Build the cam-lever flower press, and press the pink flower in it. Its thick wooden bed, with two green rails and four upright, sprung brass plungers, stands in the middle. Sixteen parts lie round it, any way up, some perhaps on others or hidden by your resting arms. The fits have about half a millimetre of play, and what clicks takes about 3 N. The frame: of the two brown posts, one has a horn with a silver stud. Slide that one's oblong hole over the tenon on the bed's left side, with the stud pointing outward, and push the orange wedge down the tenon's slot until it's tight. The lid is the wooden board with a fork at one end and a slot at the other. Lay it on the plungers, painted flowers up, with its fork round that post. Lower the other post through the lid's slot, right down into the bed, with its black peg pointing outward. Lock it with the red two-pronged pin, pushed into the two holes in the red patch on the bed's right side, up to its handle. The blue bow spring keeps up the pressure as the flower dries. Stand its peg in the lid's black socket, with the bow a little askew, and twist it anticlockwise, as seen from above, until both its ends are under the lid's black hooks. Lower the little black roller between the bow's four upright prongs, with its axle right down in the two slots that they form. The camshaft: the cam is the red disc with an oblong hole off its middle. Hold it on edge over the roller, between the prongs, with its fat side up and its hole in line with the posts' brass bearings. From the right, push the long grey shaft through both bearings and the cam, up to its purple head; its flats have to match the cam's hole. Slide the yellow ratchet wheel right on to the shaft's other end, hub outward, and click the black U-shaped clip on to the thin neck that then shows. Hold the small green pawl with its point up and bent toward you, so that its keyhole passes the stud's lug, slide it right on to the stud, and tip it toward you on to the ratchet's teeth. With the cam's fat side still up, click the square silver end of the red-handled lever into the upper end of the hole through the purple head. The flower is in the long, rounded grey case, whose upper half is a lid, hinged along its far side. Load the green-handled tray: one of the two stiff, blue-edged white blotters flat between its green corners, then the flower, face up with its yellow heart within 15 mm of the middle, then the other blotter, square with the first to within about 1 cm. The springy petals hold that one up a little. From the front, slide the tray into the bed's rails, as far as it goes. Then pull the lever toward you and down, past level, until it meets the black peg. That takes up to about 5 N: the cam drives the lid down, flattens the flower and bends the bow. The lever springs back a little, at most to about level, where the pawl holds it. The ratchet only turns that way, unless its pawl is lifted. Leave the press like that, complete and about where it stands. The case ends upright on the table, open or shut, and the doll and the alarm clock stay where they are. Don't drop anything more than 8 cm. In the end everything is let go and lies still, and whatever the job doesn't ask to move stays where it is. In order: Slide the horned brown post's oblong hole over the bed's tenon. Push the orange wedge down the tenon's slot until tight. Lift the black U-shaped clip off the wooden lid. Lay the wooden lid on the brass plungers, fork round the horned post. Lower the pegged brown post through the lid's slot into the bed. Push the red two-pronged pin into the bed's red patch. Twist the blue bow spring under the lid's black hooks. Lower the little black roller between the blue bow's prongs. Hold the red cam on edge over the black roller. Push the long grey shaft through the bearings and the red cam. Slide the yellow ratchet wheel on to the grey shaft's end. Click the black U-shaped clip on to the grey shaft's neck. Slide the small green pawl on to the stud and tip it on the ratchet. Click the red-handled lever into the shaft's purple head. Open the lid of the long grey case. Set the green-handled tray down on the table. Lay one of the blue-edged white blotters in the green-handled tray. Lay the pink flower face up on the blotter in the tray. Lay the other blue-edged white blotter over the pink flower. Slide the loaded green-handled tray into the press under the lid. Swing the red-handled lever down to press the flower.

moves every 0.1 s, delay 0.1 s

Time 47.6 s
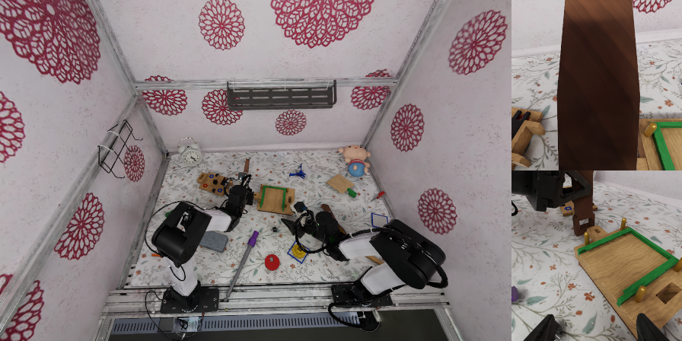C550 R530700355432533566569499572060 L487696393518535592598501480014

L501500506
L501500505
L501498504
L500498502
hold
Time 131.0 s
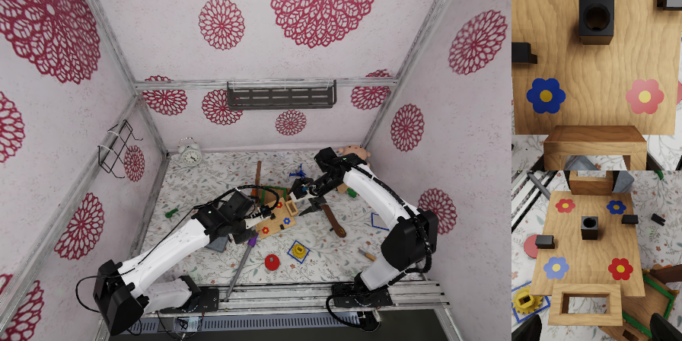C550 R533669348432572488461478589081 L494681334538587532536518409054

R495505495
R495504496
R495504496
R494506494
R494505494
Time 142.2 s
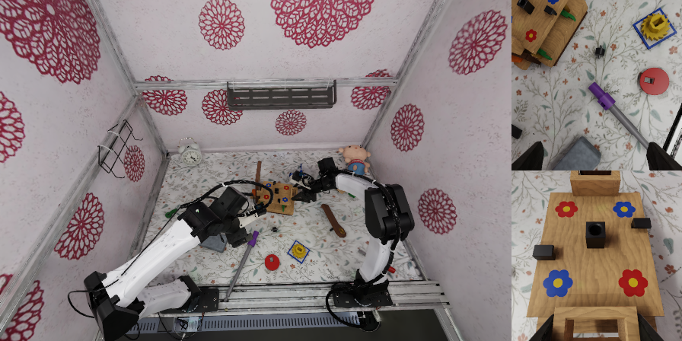C550 R539700381425564515519500598054 L490671330538587531537517408079

R499498501
hold
hold
hold
hold
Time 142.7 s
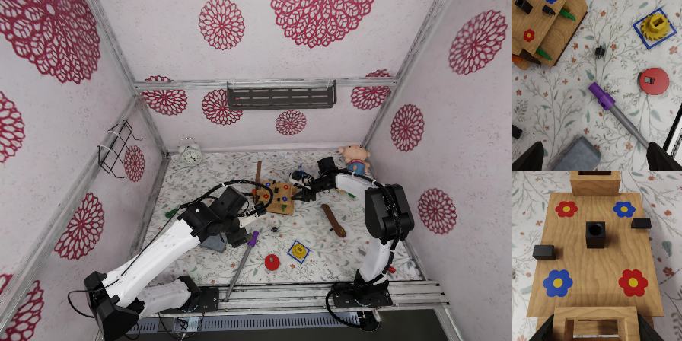C550 R539699381424564514518499598054 L490671330538587531537517408079

hold
R498501500
R495502500
R493502501
R493504501
R494507501
R496508500
R498506500
R500505499
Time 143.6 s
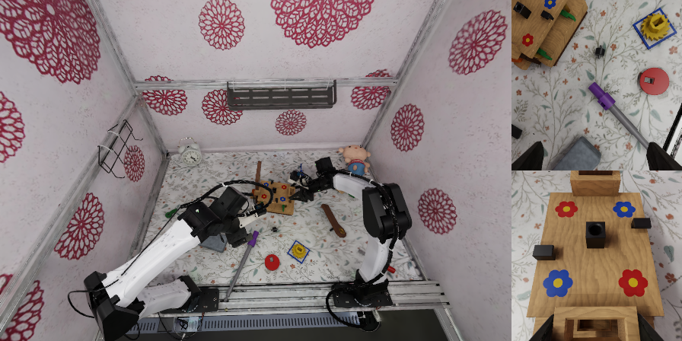C550 R536700382424563514517499598054 L490671330538587531537517408079

R500505499
R500505499
R500505499
R500505499
R500505499
R500504499
R501504499
R501503499
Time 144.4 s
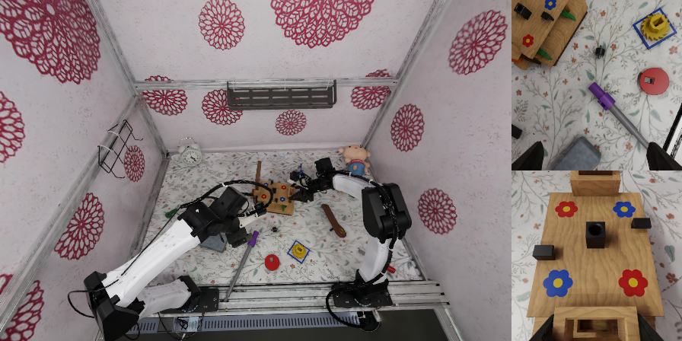C550 R536700382424563514518499598054 L490671330538587531537517408079

R501502499
hold
hold
hold
hold
hold
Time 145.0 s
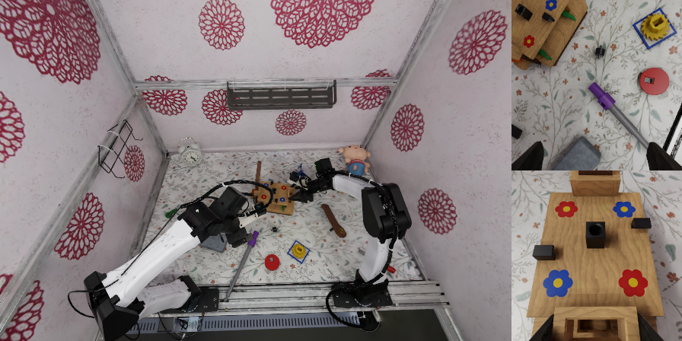C550 R536701381424563515518499598054 L490671330538587531537517408079

hold
hold
hold
R501500500500500500526
R500500500500500500526
R500500500500500500523
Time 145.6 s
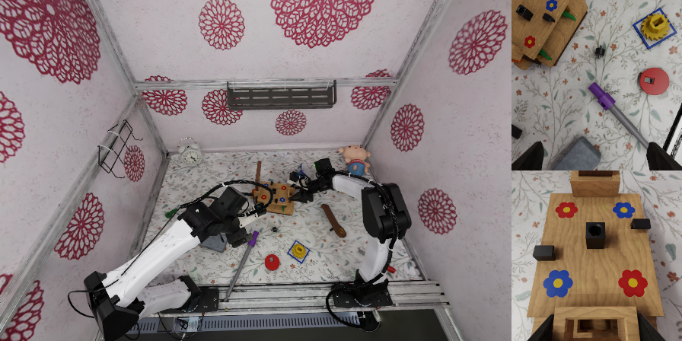C550 R536701382424564515518499598078 L490671330538587531537517408079

hold
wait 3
R510493498
R520485498
R527478496
R531470496
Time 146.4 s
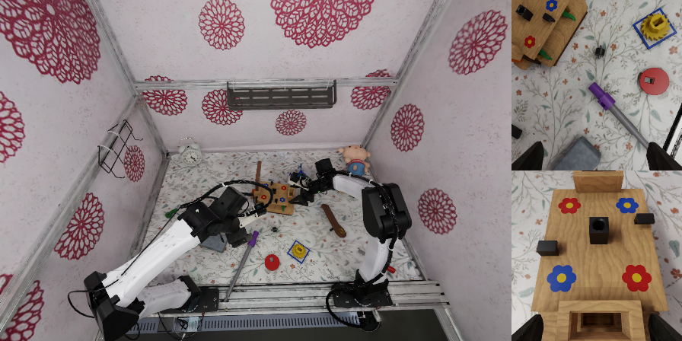C550 R540702380425565513519502598079 L490671330538587531537517408079

R520469498504499501500
R509474498504498502500
R508483498501502502500
R512489499497506501500
R521493499493512501500
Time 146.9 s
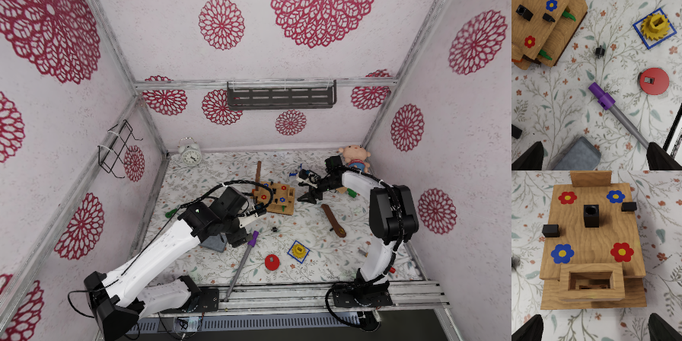C550 R546697380425564514520502598079 L490671330538587531537517408079

R529496498489517501500
R535500496486521501500
R536501496485522501500
R535502495484523500478
R535502495484523500478
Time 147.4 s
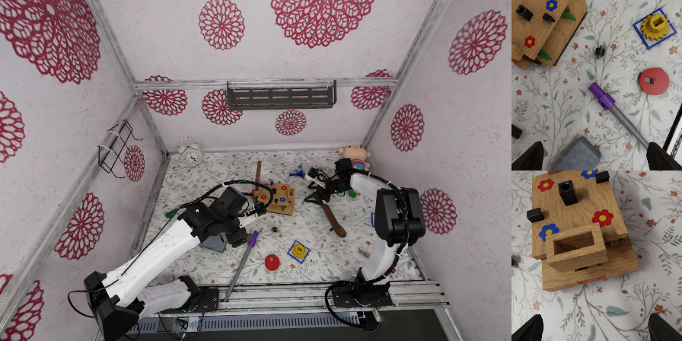C550 R557699380428566521542518589070 L490671330538587531537517408079

R534503493484524500487
R534503492484524500500
R534503491484524500500
R534503491484524501500
R533504489484525501500
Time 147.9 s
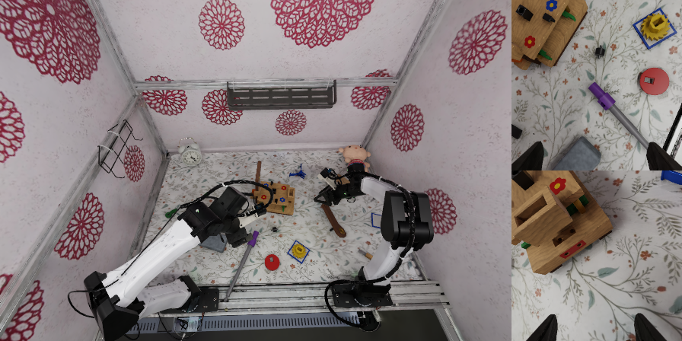C550 R569702377433569527564535568057 L490671330538587531537517408079

R533505488484525501500
R531504488485524501500
R529503489486523501500
R522501491490518501500
R519500491491516500500
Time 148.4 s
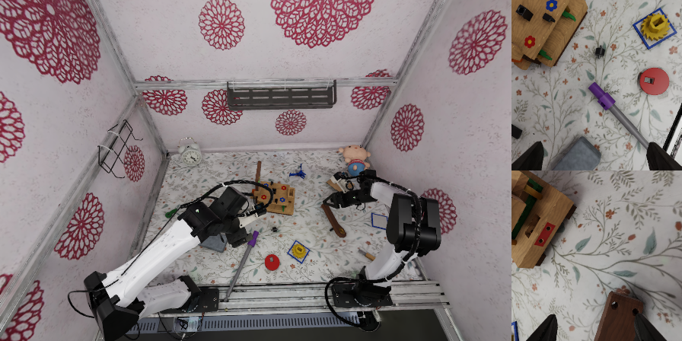C550 R579705373439573531578548540057 L490671330538587531537517408079

R517500493493514500500
R517499494493513500500
R516499494495511499500
R513498495496509499500
R512499494496508499500
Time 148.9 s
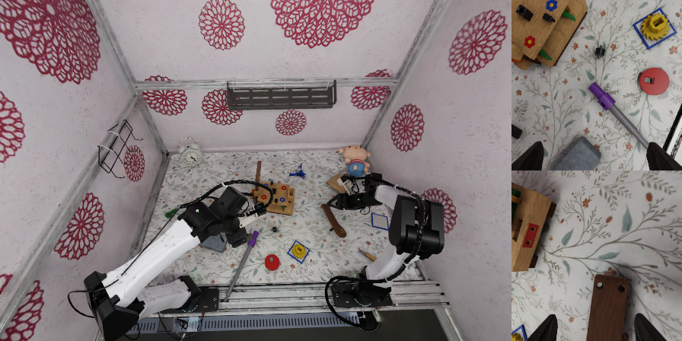C550 R583707371441574532581553525057 L490671330538587531537517408079

R513498495496508499500
R513499494496509499500
R512499494496508499500
R509498495498506498500
R507496498499504498500
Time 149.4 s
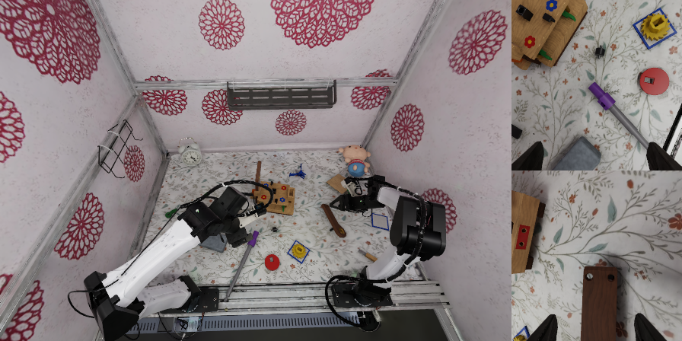C550 R586708370443575533582555516057 L490671330538587531537517408079

R506496498500503498500
R506496499500502498500
R506496499501502497500
R505496499
R503497499
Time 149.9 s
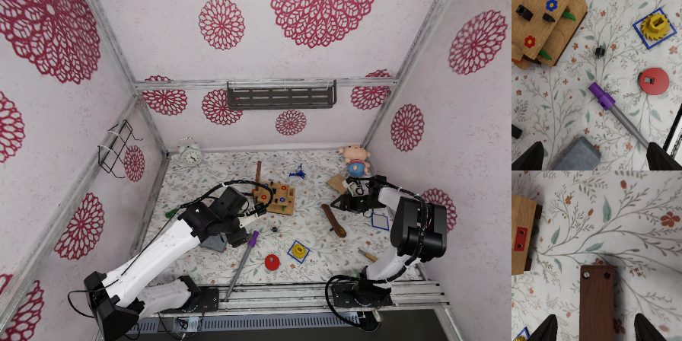C550 R587707370445576535583554515057 L490671330538587531537517408079

R502500498
R501502498
R500502499
hold
hold
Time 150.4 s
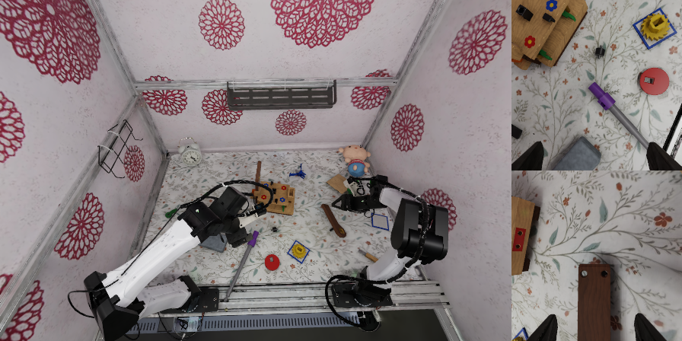C550 R587707369446576535584553514057 L490671330538587531537517408079

R493507500499499501500
R488513500
R489513500
R488515503
R490515506
R492514506
R492514506
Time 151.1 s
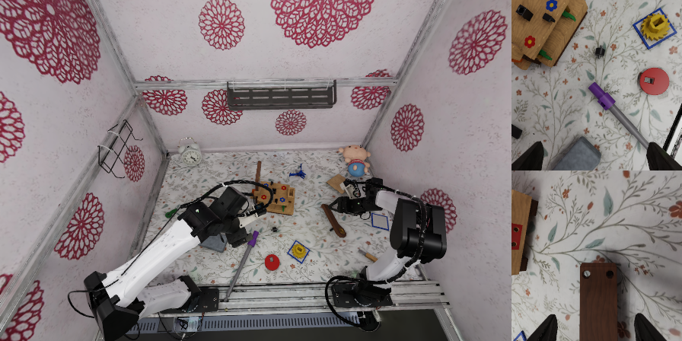C550 R584711368445576534583554513057 L490671330538587531537517408079

R493512507
R493512506
R493512505
R493513505
R493513505
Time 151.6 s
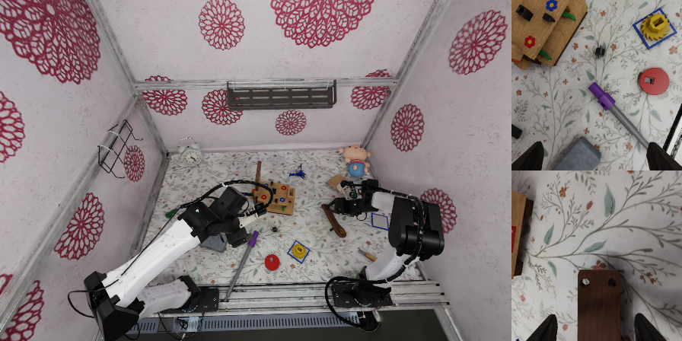C550 R582714369445576534583554513057 L490671330538587531537517408079

R495511505
R496508504
R497506504
R497506503
R497506502
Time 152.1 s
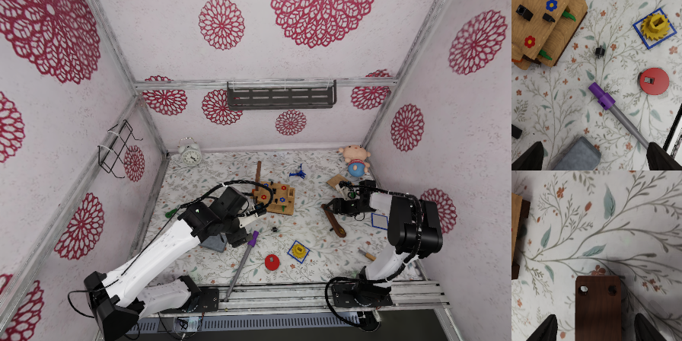C550 R581715370445576535583554513057 L490671330538587531537517408079

R497506501
R498505501
R499503501
hold
hold
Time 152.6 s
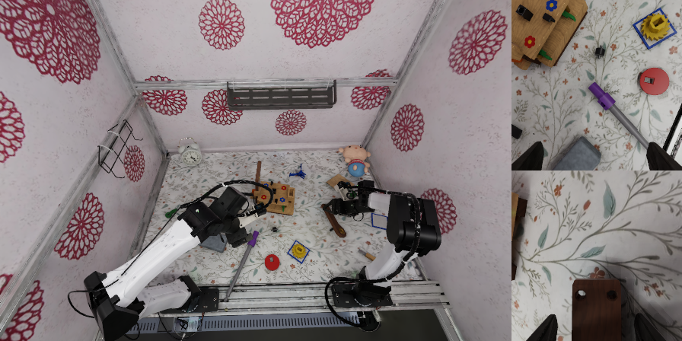C550 R580716371445576534583554513057 L490671330538587531537517408079

hold
hold
hold
R500499500500499500460
R500499500500499500460
R500499500499500500462
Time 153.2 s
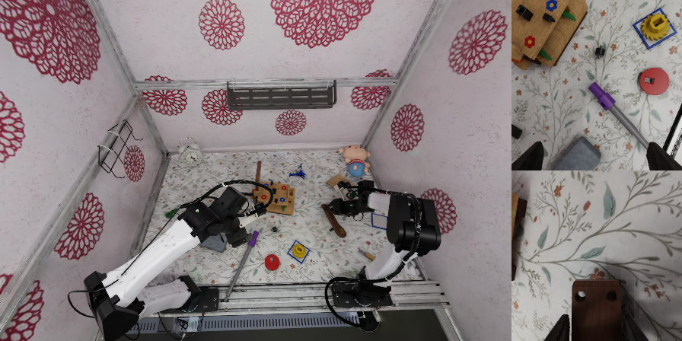C550 R580716371445576534583554514036 L490671330538587531537517408079

R500499500500500500465
R500499500500500500465
R500499500499500500465
hold
hold
hold
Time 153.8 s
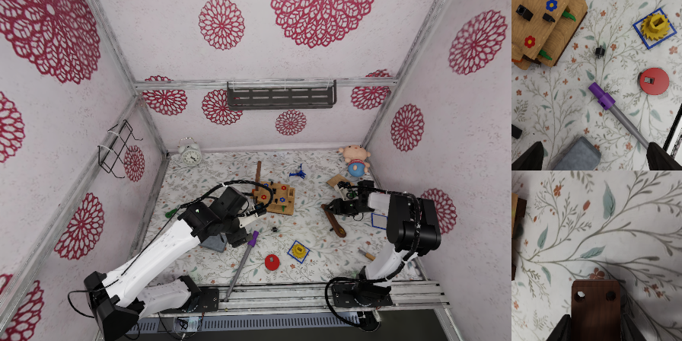C550 R580717371445577534583554513036 L490671330538587531537517408079

hold
L504501504504502501500
L509503507508504502500
R499487501 L516506514515506504500
R498475501501499500490 L521509518519508505500
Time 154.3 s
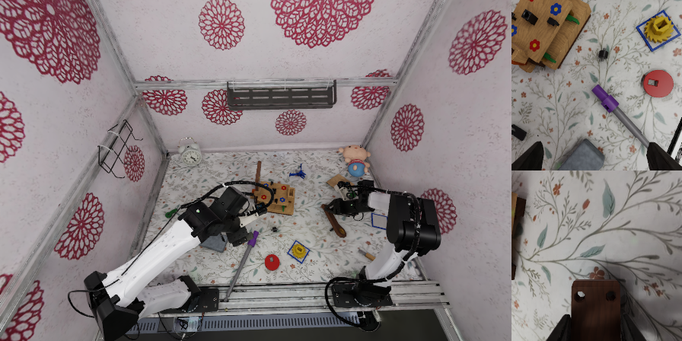C550 R580716370445577533583554513036 L492671332538585535535522409079

R486467503501495497490 L523508521522507505500
R476461504501492495490 L523504523523506505500
R472464503501491494490 L520500520521505503500
R470469498499492494490 L519498518520504503500
R471473494498492493490 L518498516520504502500
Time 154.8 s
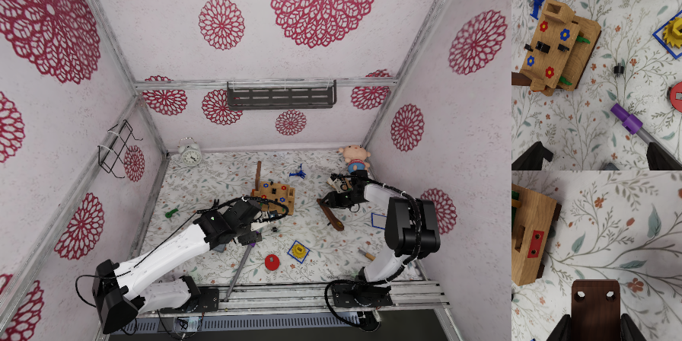C550 R571705373446580527584549523036 L499675337537578550524544414079

R468472493498492492490 L520498515520504503500
R479476496500495494490 L514498512515502502500
R480475494501496494490 L514496511516502501500
R478474492501495493490 L515496509517501501500
R473469491502493492490 L517497507519502502500
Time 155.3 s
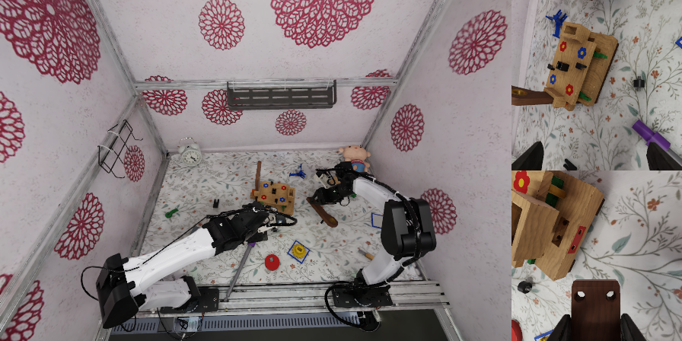C550 R559699370451585518585542532036 L505675340538569562518560422079

R477473494503494495490 L514496506515501501500
R479474492503495494490 L512495506516500500500
R479475490502495493490 L513493505517500500500
R473471490504493491490 L516494503519501501500
R466470488505491491490 L515493501520500501500
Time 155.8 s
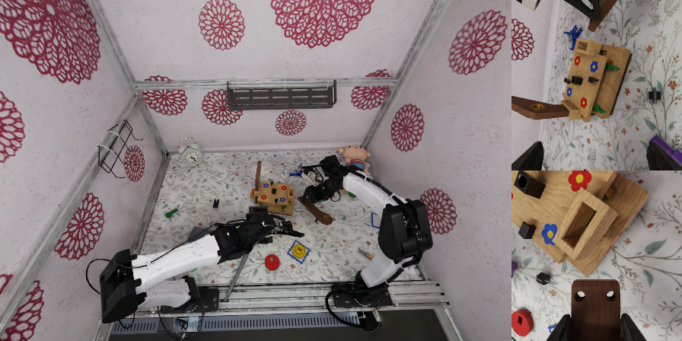C550 R546690367456589514583534545036 L511675340539557572513574434079

R467474487504491491490 L514492500521498500500
R470477486503492491490 L512490499521497499500
R483486491502496493490 L508490501516497498500
R483491491502496492490 L505489499516496497460
R480492489502495491490 L504488495517495497460
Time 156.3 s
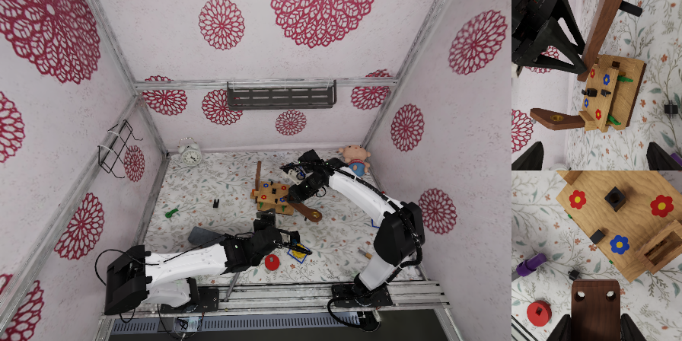C550 R532682361462592513578524558036 L515674339539542582511586450061

R471488489504492491490 L505490490519496497468
R477489491504494494490 L503492493515496498488
R479491491504494494490 L498490492515494497494
R478492490505494493490 L495488489516492495500
R471490489506492492490 L493490483517492495500
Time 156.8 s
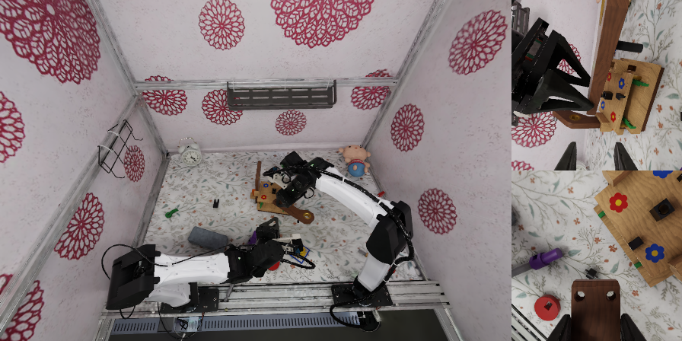C550 R521678357468594512571515569036 L517673334538526589512594467029

R477492491505494494490 L493493488513493496500
R479494490505495495490 L490491491511491495500
R483496491505496494490 L489490491509491494500
R481495492506496494490 L488493490508492495500
R480495492506495496490 L489497490507493497500
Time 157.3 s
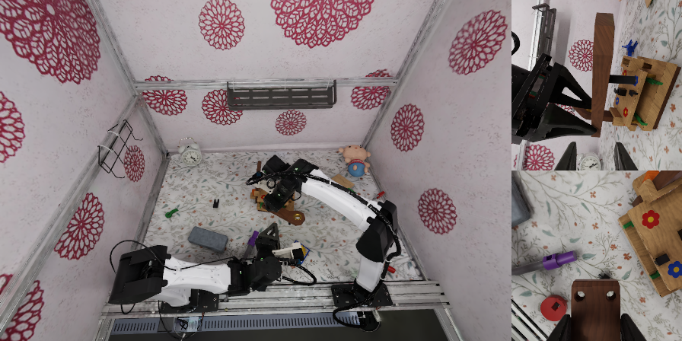C550 R509675350473595514562506578036 L515671329533513594516597481029

R487496495505497497490 L490497494505494497500
R492496498504499497490 L492498496504495498500
R494496500504500498490 L494498498502497498500
R493497499504500498490 L496500498
R493497498503499498490 L497501498
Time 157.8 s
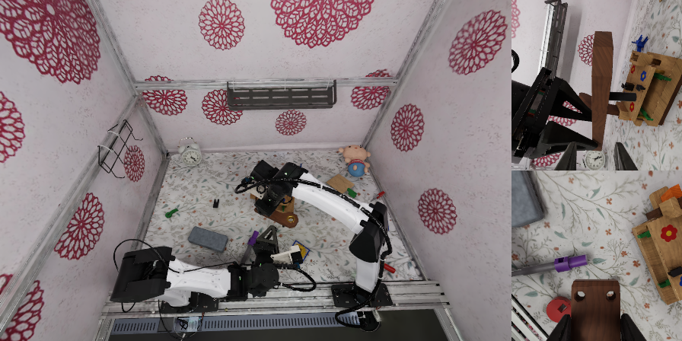C550 R504674346475595516557502582036 L513670328529508595519597486029

R493497499503499499490 L497501498
R494497500503500499490 L498501498
R495498500503500499490 L498501499
R495497501503500499490
R497498503503501499490
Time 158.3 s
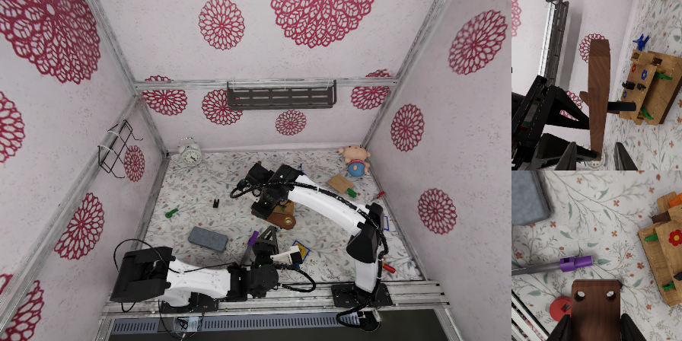C550 R501674344476596516555500584036 L512670327529508595519597486029

R499498504
R501498505
R501498505
R500498505
R500498505
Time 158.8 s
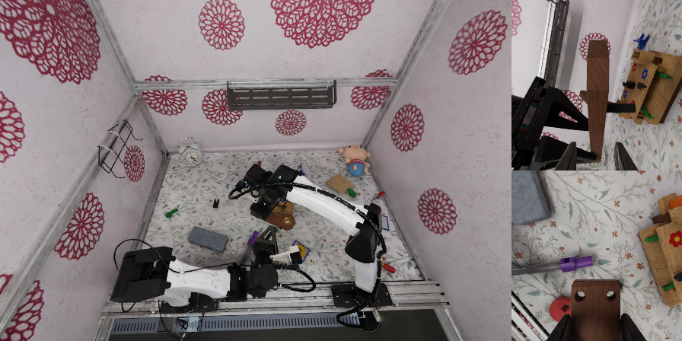C550 R501674344477596517555499584036 L512670327528508596520597487029

R500498504
R499499503
R499499502
R499499502
R499499501
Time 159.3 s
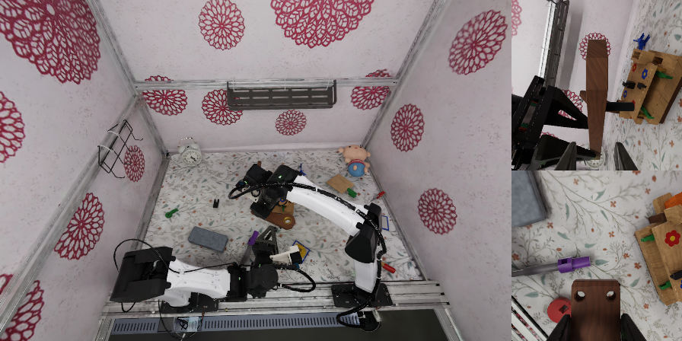C550 R501674345477596518556497583036 L512670327528508596520597487029

R499499501
hold
hold
hold
hold
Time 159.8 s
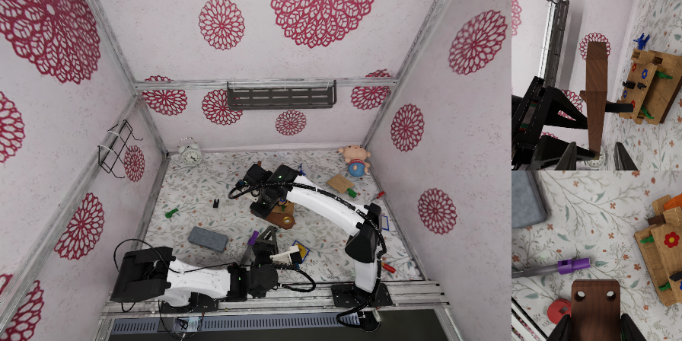C550 R501674345477595519556497583036 L512671328528508596519597487029

L501500502
L502501505
L503500508500499500500
L504500509
L503498512
L503495510
L503494506
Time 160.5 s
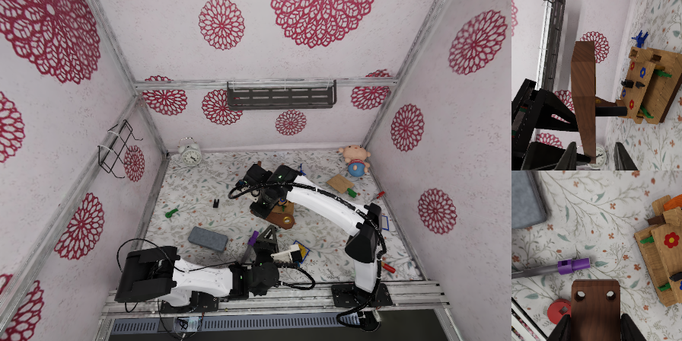C550 R501674345477595519556497583036 L513672330527508596517598487029

L504494503
L503495503
L503495503
L503495503
L502495503
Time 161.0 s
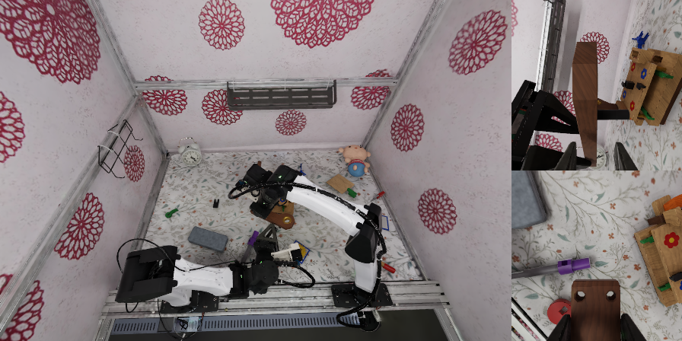C550 R501674345477595519556497583036 L513672330528508596518598487029

L502495502
L502496501
L502497500
hold
hold
